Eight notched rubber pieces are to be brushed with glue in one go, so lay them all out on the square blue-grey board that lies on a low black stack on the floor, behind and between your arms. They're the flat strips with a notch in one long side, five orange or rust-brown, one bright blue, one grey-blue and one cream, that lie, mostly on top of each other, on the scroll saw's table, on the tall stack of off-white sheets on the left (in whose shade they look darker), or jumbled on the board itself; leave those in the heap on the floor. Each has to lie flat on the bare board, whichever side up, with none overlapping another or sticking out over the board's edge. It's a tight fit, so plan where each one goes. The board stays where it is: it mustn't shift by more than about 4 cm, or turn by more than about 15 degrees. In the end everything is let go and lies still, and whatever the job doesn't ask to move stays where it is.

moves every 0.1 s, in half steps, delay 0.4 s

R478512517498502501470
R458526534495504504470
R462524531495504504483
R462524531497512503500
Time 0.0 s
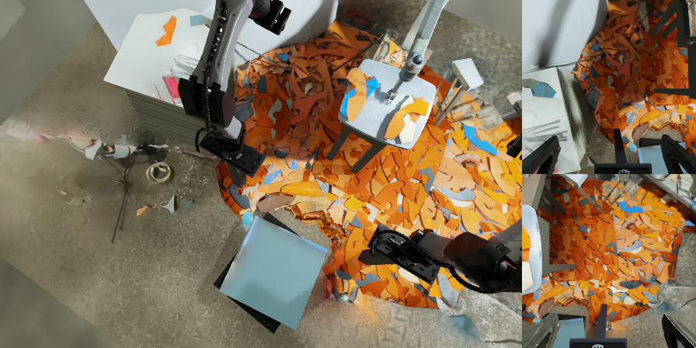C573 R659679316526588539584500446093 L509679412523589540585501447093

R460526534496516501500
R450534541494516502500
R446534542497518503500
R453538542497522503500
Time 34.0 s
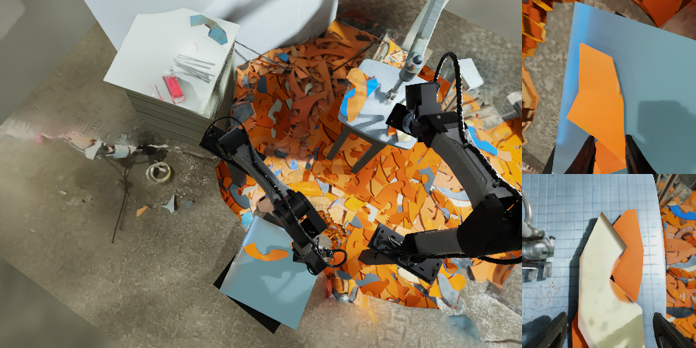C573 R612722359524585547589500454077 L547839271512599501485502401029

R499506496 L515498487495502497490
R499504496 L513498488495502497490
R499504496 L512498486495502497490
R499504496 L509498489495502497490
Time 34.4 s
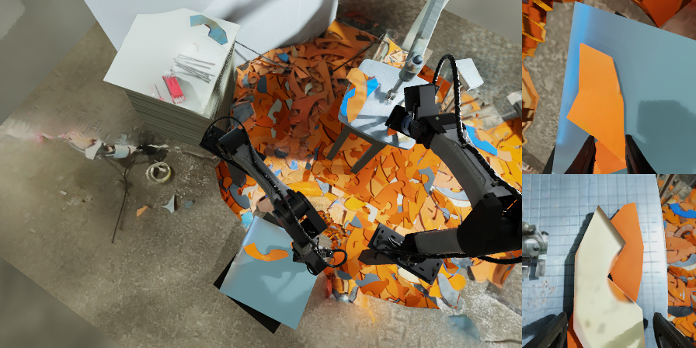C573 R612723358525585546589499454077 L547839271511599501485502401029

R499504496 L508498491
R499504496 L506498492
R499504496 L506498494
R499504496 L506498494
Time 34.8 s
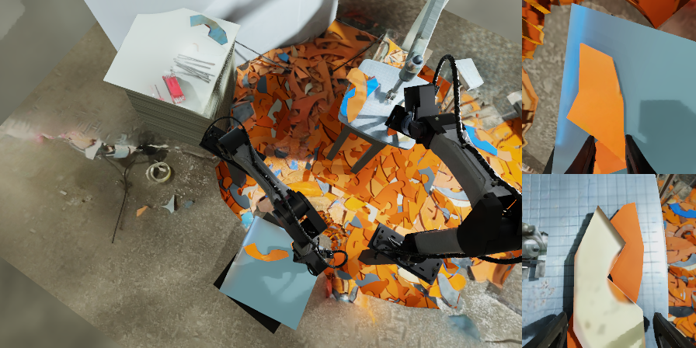C573 R612724358525585547588500453077 L547839271512599500483502401029

R499502496 L506498494
R499502496 L505498494
L505498494
L505498494
L505498494
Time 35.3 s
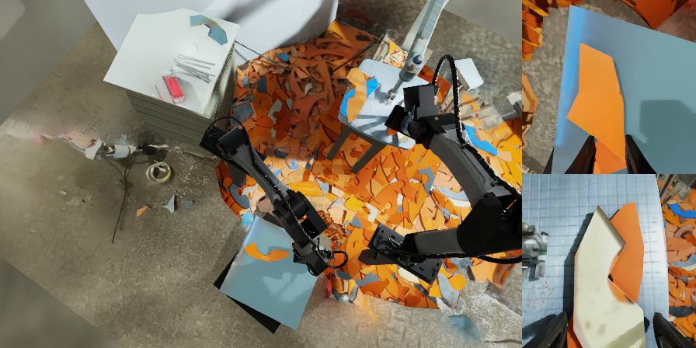C573 R612724358525585546588499453077 L548839270512599500483502402029

R500498500501500502460 L505498494497498499518
R500498500501500502460 L503498495497498499518
R500498500500500500460 L503498497497498499516
R500498500500500500460 L492500509
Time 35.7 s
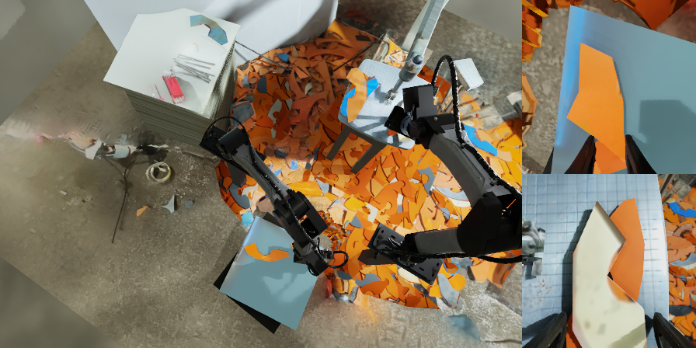C573 R612724358525585546589499454077 L548839270512599499483502402029

R500498500500500500460 L488502514506500505500
R500498500500500500460 L488502514506500505500
L488502514506500505500
L489502512506500505500
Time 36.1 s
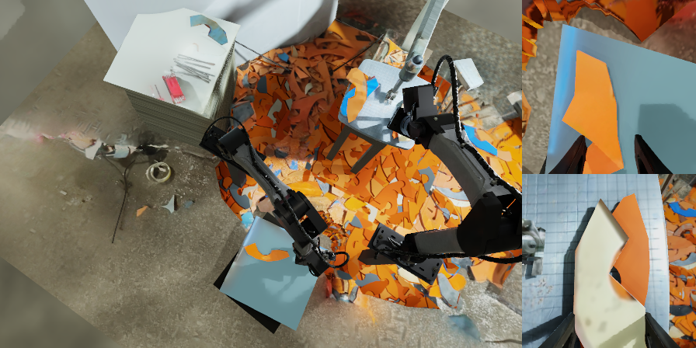C573 R612724358525585546589499454060 L550838268515599496483498402046

L491502511505500503500
L491502511
L492500509
L492500509
L495500506
hold
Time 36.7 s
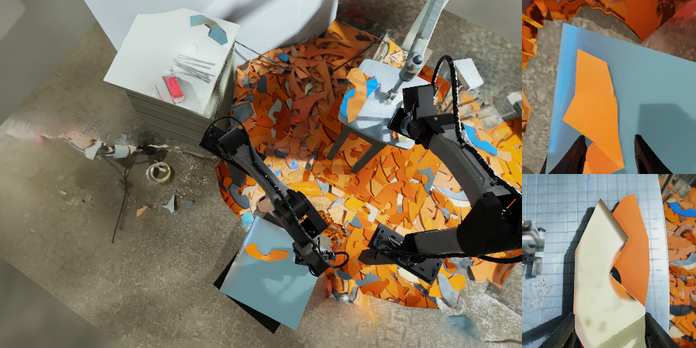C573 R612724358525585546589499454059 L550838268514599496483499402046

hold
L501498497
L501498497
hold
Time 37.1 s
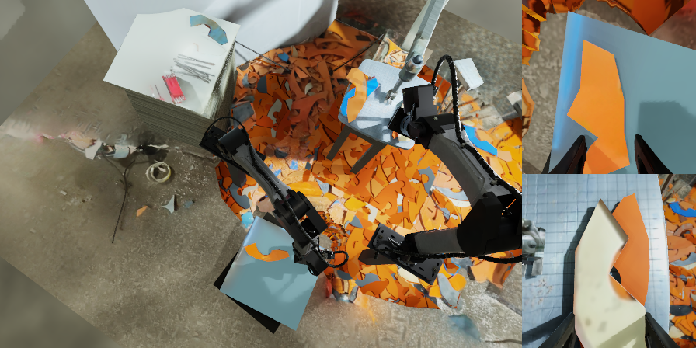C573 R612724358525585546589499454059 L548839270513599498483500401046

L503498497
L504498499
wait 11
R501494502 L508488487497500499500
R501488502 L516476478495500497500
R501488502 L516476478495500497500
R499476504 L519468475492500496500
R500466506 L523458472492500494500
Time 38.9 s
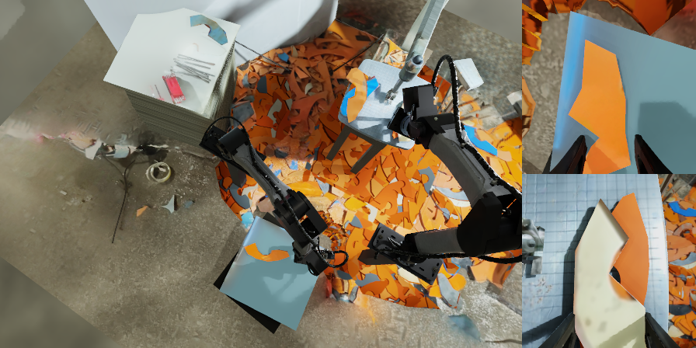C573 R612724357525586545589498454059 L548839270513599498483500401046

R498448507 L516448478494500495500
R500438506 L508444487
R501454502 L504458492
R500472500 L503474495
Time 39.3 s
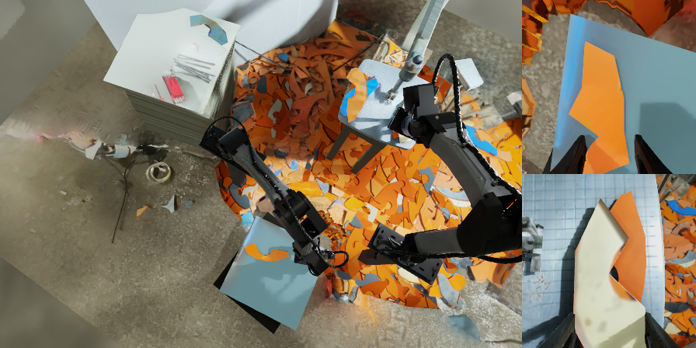C573 R612723357525586544589497454059 L549837269514599498483500401046

R501488496 L503486497
R500490500 L502490499
R499488504507500502490 L503490497
R500486506507500502490 L506490492
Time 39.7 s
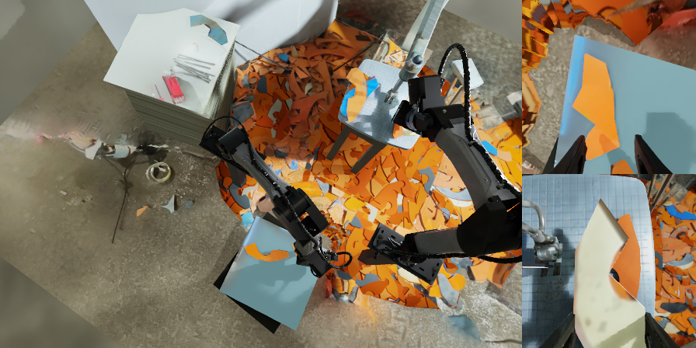C573 R612716358525586545589498454059 L550831267515599496483499401046

R500486506507500502490 L506492492
R500490506507500502490 L503496497
R498492507
R498496507
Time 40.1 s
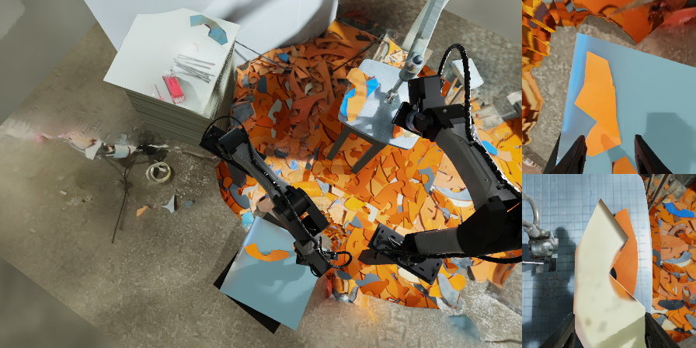C573 R612716357526586543589497454059 L550831268515599496483499401046

R499500504
hold
hold
hold
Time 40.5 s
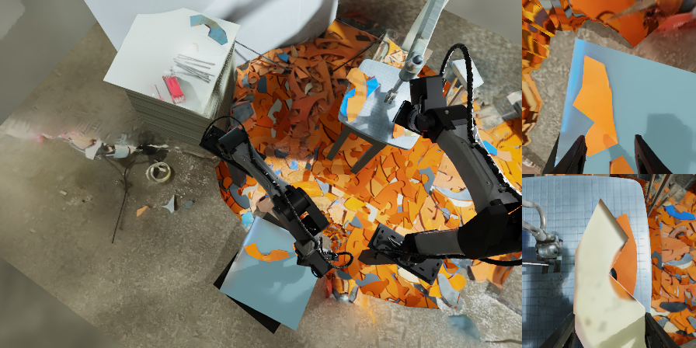C573 R612715357525585545589499454059 L551830267515599496483498401046

R499504498
R499504498
R499504498
R501504497
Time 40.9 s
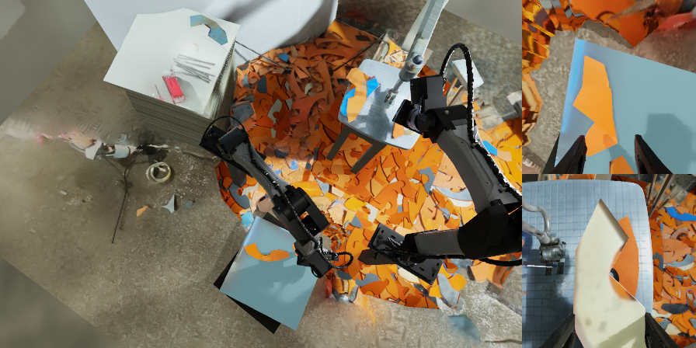C573 R612714358525585546589500454059 L551830267515599496483498401046

R501504497
R501504497
R499504498
R499504498
R501504497
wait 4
R486496483506498498490 L489488512502494506513
R475494468511498496490 L480476523505488509513
R463490449517498495490 L467456536506480511507
R458482446523498493490 L464442539506476511500
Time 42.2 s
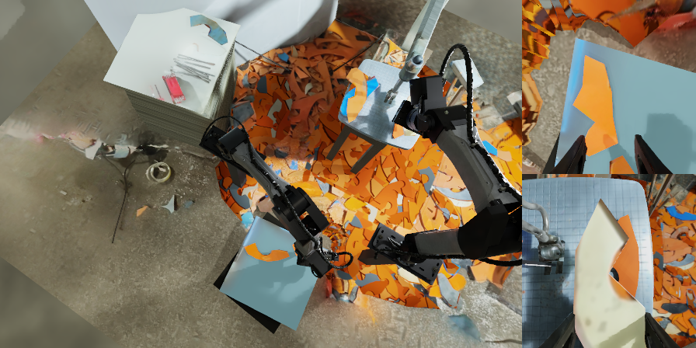C573 R612715358525585546589499454059 L551830267515599496483498401046

R463484444523500493490 L461434542505472509500
R468488445521502493490 L460434544505472509500
R485490467515506495490 L470458531504478507500
R487494466513504496490 L469458533504480505500
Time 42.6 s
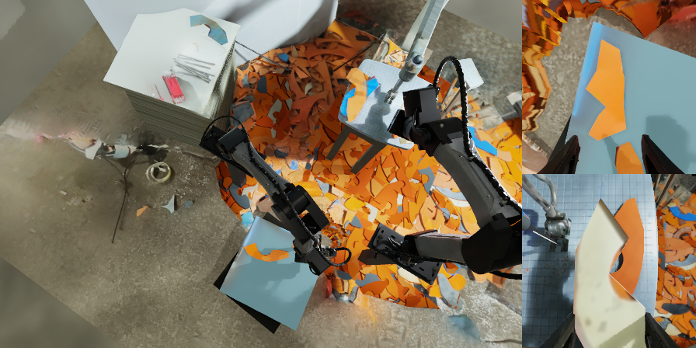C573 R607715351523583550591500458059 L547826272512599500489501401058

R485498461511502494490 L465454536504478505500
R489500466507502496490 L469460535504482505500
R484498463507500496490 L477452528503482501500
R487504458505500494490 L476448529502480499500
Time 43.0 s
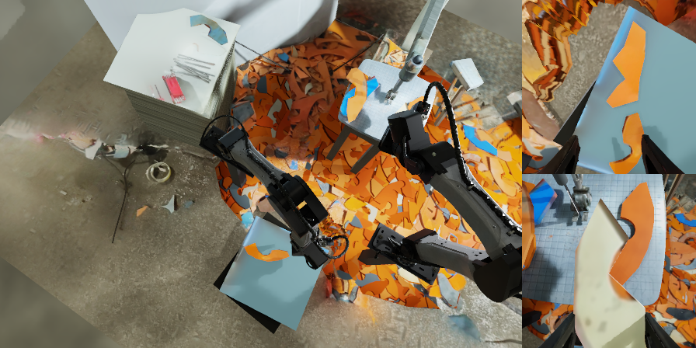C573 R600714342522579558593502463059 L542816278509600503500503400058

R482514445502496493490 L466436544504478499500
R481514439500492494490 L466430546503476497500
R491512452500498494490 L476444537503480497500
R491516452500496494490 L474444538505480496500
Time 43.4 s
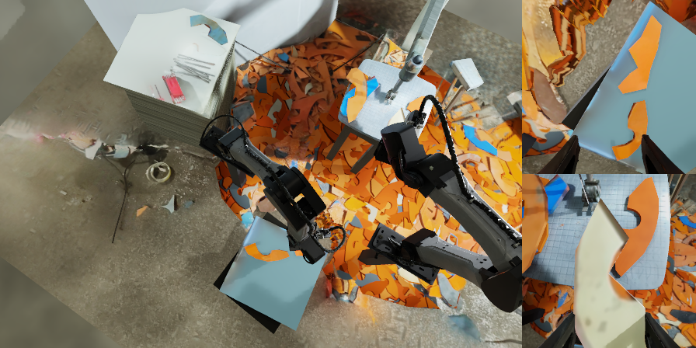C573 R596714336519576562594504466059 L538808283508600505509504401058

R489520451498494494490 L472442543507480496500
R489520453498494492490 L468444546507480496500
R489522451498492492490 L473438546509480495500
R487526452496492493490 L475438548508478493500
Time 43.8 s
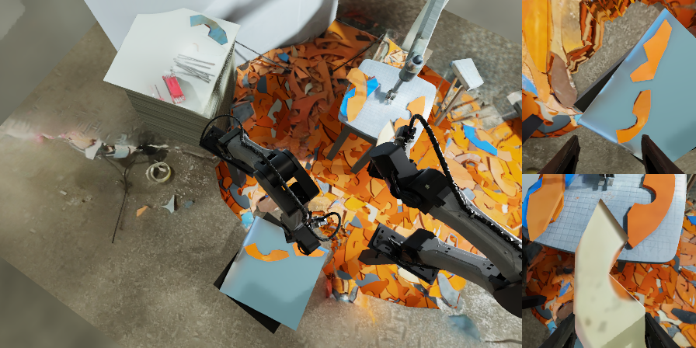C573 R590716328514576564597504474059 L534797289509599505520503402058

R490526455496492493490 L475444546509480495500
R488526456496492493490 L474442550509480495500
R485530454496490493490 L475438554511480494500
R490528461498492492490 L477448552511484496500
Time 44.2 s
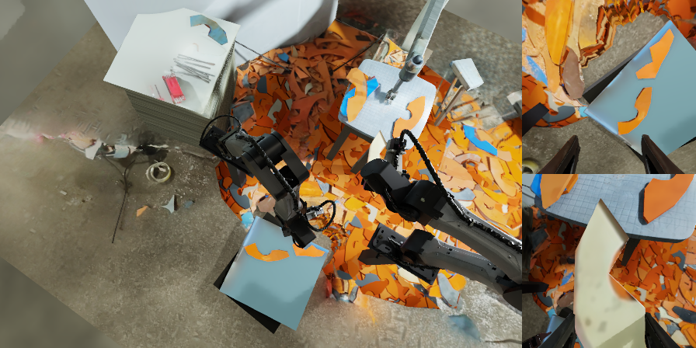C573 R585720320508577564598504483059 L530787294512599506530502405058

R487532460498490492490 L477444553513482494500
R483536459498488492490 L478440557513482496500
R485530467498490492490 L479452553514484498500
R481536468498488492490 L482446556513484496500
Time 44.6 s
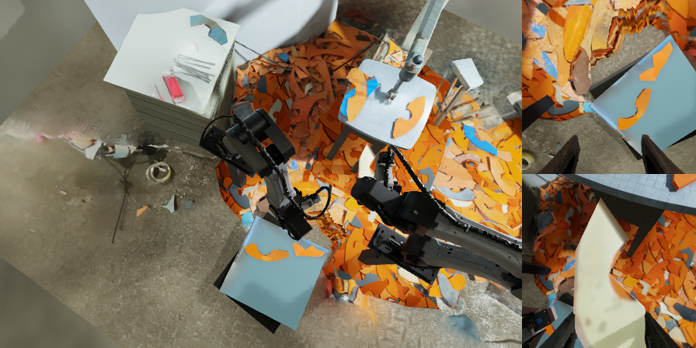C573 R580724312502579561600503493059 L528776300517598507539500408058

R472542465496484495490 L484444562515482495500
R462552453494478495490 L483434571517478495500
R473538469497486497490 L487452557516484497500
R469540470495486497490 L490456560518484496500
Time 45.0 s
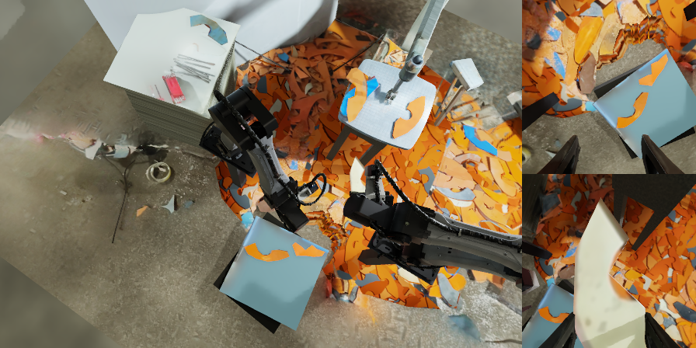C573 R576730305498581559600500503059 L527766304521597509546498411058

R464546467495482497490 L495452563518482496500
R456558455492476496490 L499438563517480493500
R452564454492474496490 L507432563516480491500
R447562458493474498490 L512432559517482493500
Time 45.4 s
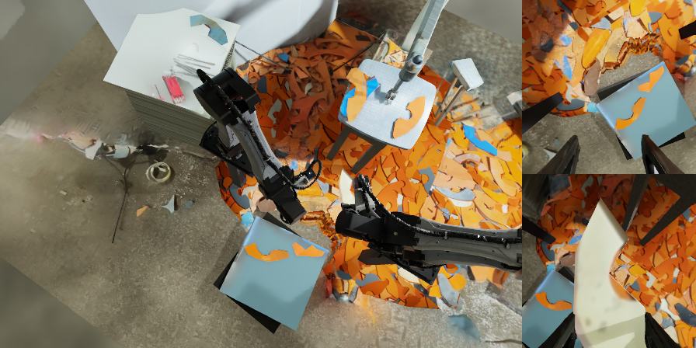C573 R571736299493582556599498515059 L526756310525596512553496415058

R445562459493474498490 L516436558517482493500
R445564459494472500490 L518440557517484495500
R443564459496470499490 L522442556517484495500
R444566461496470499490 L523444553517486495500
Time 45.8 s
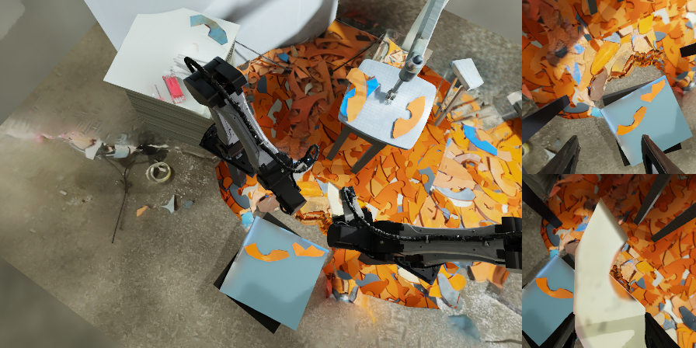C573 R565745293488585552596496528059 L526748318529594517561496421058

R441566460496470499490 L529446552517488495500
R439566461496470499490 L531448551517490495500
R442566462496468499490 L535450550515492495500
R438564463496468501490 L536452547515494495500
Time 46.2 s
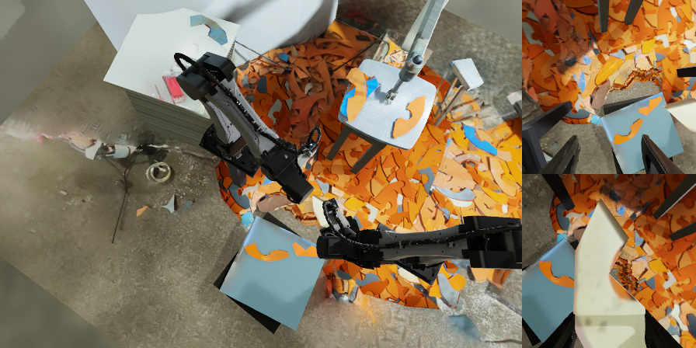C573 R558756286483587546591496542059 L530739325531592524568495427058

R432562463497468503490 L540454546515494495500
R427562460497470505490 L544456545516496497500
R424562459498470507490 L546460544514496498500
R427564460497470505490 L550466545515496500500
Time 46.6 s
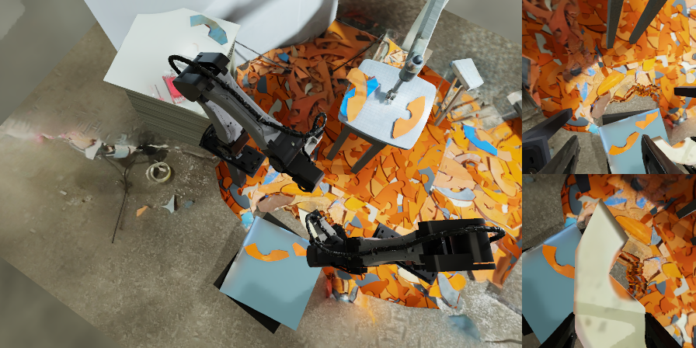C573 R551767280479589541583494555059 L535732332533590530574495433058

R430564464499470504490 L550470545515498501500
R432566463499470504490 L556472543513498502500
R435568462499470504490 L560472542513498500500
R439568461499470503490 L563474541510498499500
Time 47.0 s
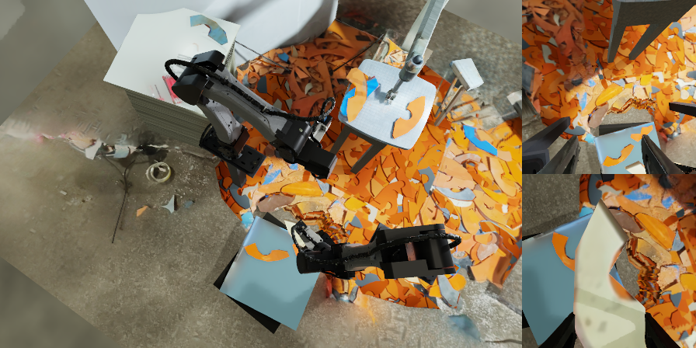C573 R542778275474590536574495567059 L542725338535587535578494438058

R440570462499470503490 L564476543510500499500
R440570462501470504490 L567478546508500499500
R444572463501470504490 L570478547508500499500
R448574462501470502490 L570480547508500499500
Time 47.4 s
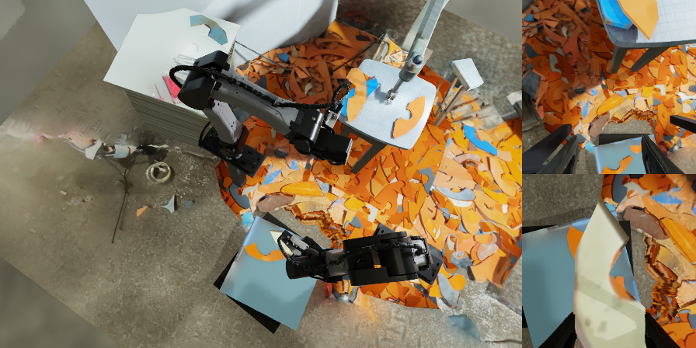C573 R533788270468590531564497577059 L549722346532586540581496442058

R450574461501472502490 L571482547506500500500
R450574461501472504490 L570484549
R452576461501472504490 L569484553503500503500
R454576462503472503490 L568486554
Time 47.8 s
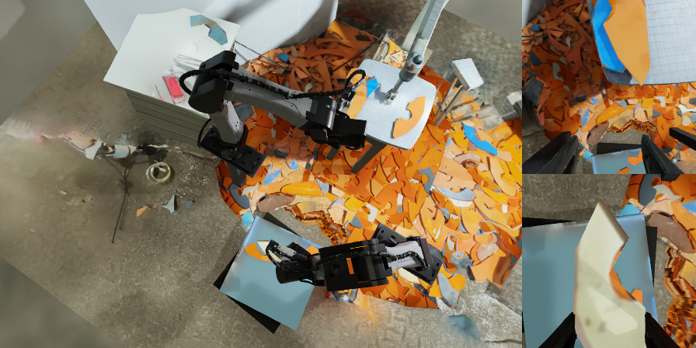C573 R524799265462589526553498585059 L557719353531585544584498445058

R455578464503472503490 L570488555499502504500
R457576463503474503490 L564490557
R463574463501476504490 L561492554497504503500
R476558472501480502490 L546496540497504503500
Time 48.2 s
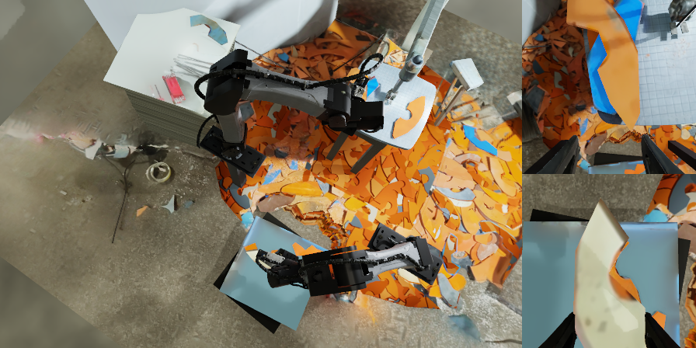C573 R515810259457588520541499591059 L566716362529584547586499449058

R484552476503482501490 L542498533497504503500
R487546479503484501490 L536500528495506504500
R490540482503488501490 L530502522495504506500
R502542487501492497490 L521504512497504505500
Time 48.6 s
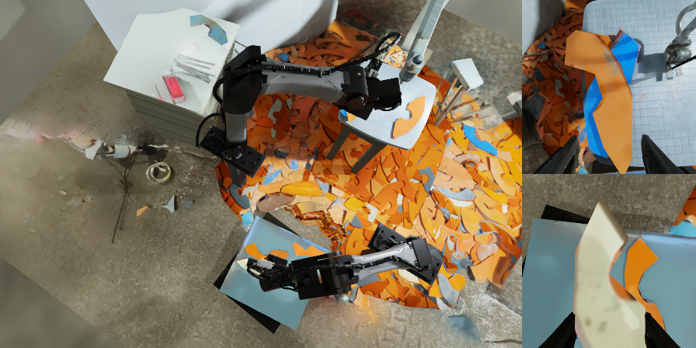C573 R506820254451586516530500595059 L574714373527584547587500451058

R510542493501494497490 L513508502497506505500
R511544494 L510510499497506505500
R513542496 L510508499497506503500
R513540496 L510508499
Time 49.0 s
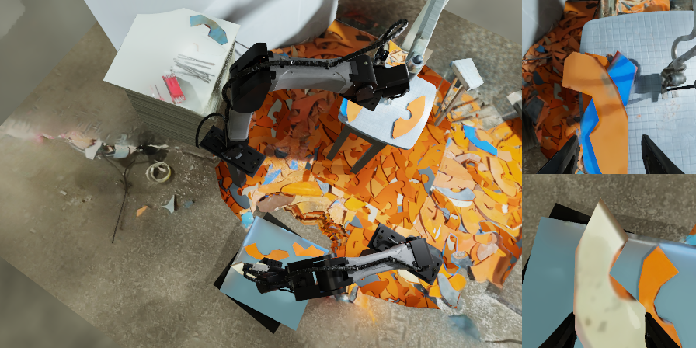C573 R503824252449585513524500597059 L578712377527584547588499452058

R511538496 L510508499
R511538496 L511508501
R511534496 L509506501
R513528496 L506500500
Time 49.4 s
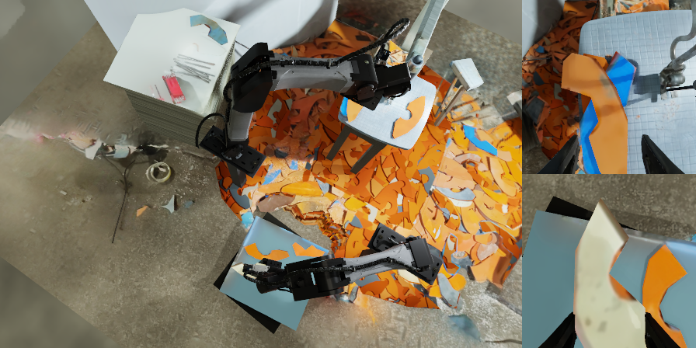C573 R503828252449585513523499597059 L578712377527585546587500451058

R511522496 L504496501
R511520496 L503496501
R511522496
R511522496
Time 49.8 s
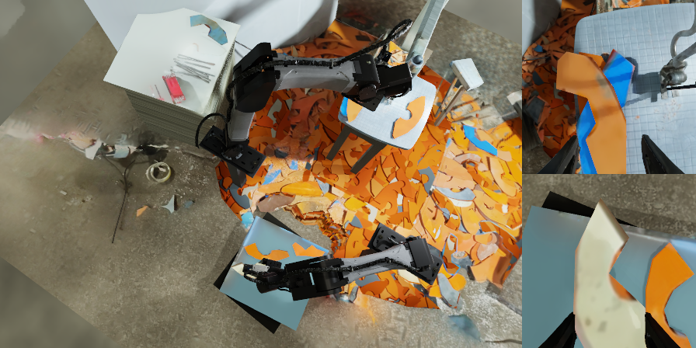C573 R503830252449585513523499597059 L579714377526586545586501449058

R511518496
R510512497
R503504497
hold
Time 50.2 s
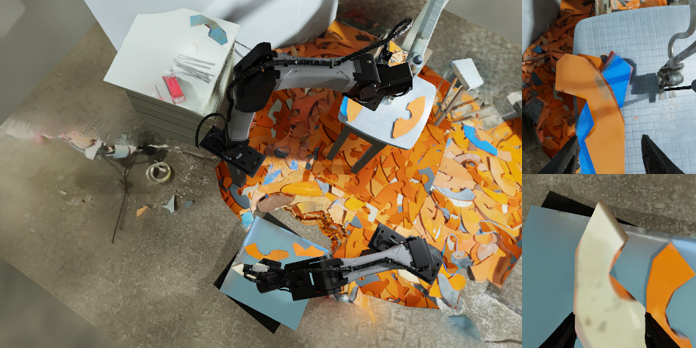C573 R502831252448585513523499597059 L579713377526585545586500449058

hold
hold
hold
R501506497 L501516502
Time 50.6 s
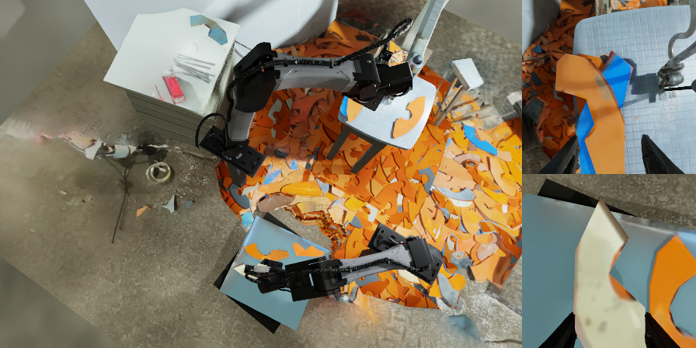C573 R504833251449585512522499598059 L579713377526585545586500449058

R501510496500498500490 L502528506
R503512495 L500538506
R503510497499496498490 L499536504
R501508497 L501530502
R499508498 L503528501
R498510501 L500530500
R503512501 L500532500
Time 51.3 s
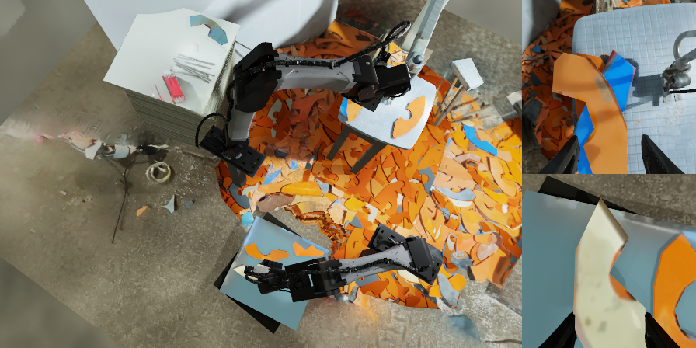C573 R504835250449585512521499598059 L580716378527585545586500450058

R503512503 L499532498
R503512503 L497532499
R501506502 L497526499
R501504502 L497518499
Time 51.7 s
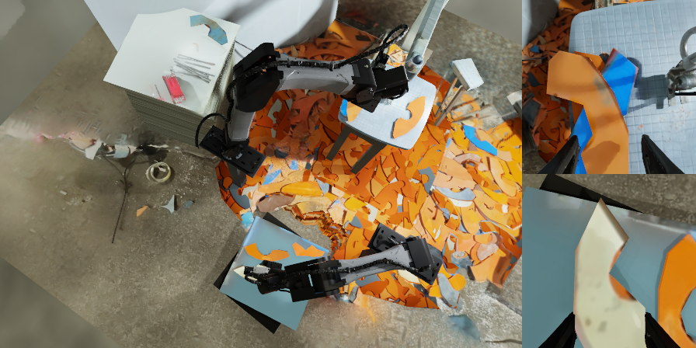C573 R504836250449585511520499598059 L580719379527585545586499450058

L497514499
L497514499
L495514497
L495514497
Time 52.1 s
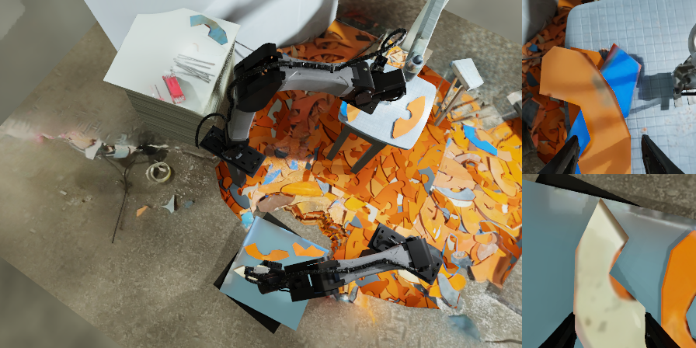C573 R504837250449586511520499598059 L580721379527585545586499450058

L495514497
L497510499
L497504499
hold
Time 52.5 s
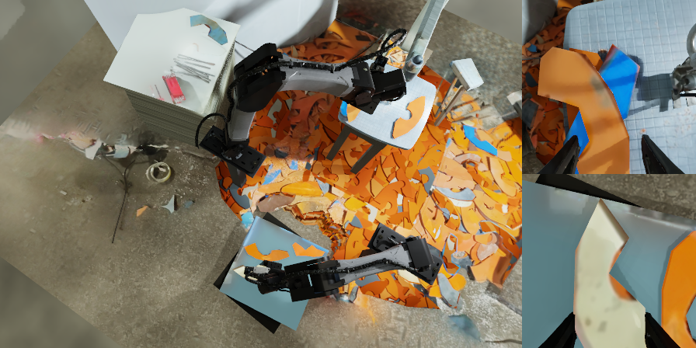C573 R504837250449585511520499598059 L580721379528585545586499450058

L497504499
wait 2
R501500502500500500518 L497502499501500502460
R501500502500500500518 L498502501501500502460
R501500502500500500516 L503500497500500500460
L503502495498500501461
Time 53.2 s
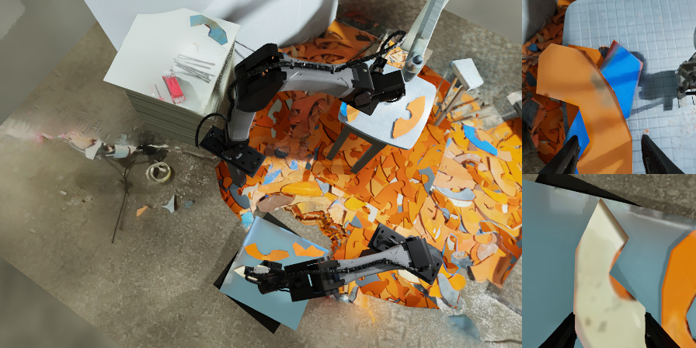C573 R504837250449586511520499598059 L580723379527585545586500449058

L503502495498500501461
L501502497498500501461
R489488497499500504500 L501496497
R477476495498500507500 L501492497
